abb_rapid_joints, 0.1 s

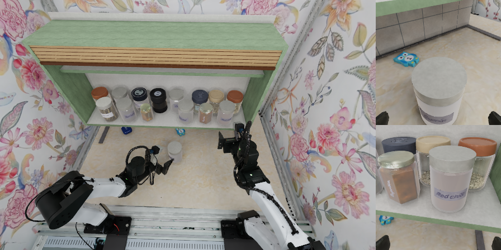R joints 14 52 36 6 6 1, 344 -240 273, 97 13 -19, 13 -99 0, 94. L joints -38 82 19 48 0 0, 302 72 125, 76 -59 -27, -61 -79 0, 94. Camera -116 -58 891, 63 2 -78, 3 -100 0
T_ROB_R: MoveAbsJ [13.5,52.4,35.9,6.0,6.2,0.8], vmax, fine, tool0;
T_ROB_R: g_MoveTo 93.6;
T_ROB_L: MoveAbsJ [-37.9,82.3,18.8,48.4,0.0,-0.3], vmax, fine, tool0;
T_ROB_L: g_MoveTo 94.1;

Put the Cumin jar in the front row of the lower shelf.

T_ROB_R: g_MoveTo 94.6;
T_ROB_L: MoveAbsJ [-38.1,91.2,20.7,56.0,-0.2,-0.1], vmax, fine, tool0;
T_ROB_L: g_MoveTo 94.3;
